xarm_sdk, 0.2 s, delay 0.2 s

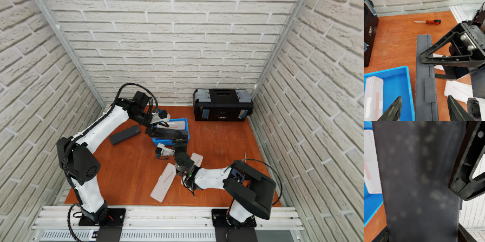R 330 -40 207, 99 13 0, 0 0 100, 68. L 344 22 237, -11 -79 -61, -99 12 1, 60. Camera -48 -57 800, 63 0 -78, 0 -100 1
right.set_servo_cartesian([329.6, -40.2, 207.2, 90.2, 0.0, 97.5])
right.set_gripper_position(617)
left.set_servo_cartesian([344.0, 22.2, 236.5, 178.6, -52.5, -96.0])
left.set_gripper_position(542)

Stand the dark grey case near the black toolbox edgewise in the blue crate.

right.set_servo_cartesian([329.7, -40.4, 206.8, 90.3, 0.1, 97.5])
right.set_gripper_position(253)
left.set_servo_cartesian([343.6, 22.1, 236.5, 178.8, -52.5, -96.2])
left.set_gripper_position(0)
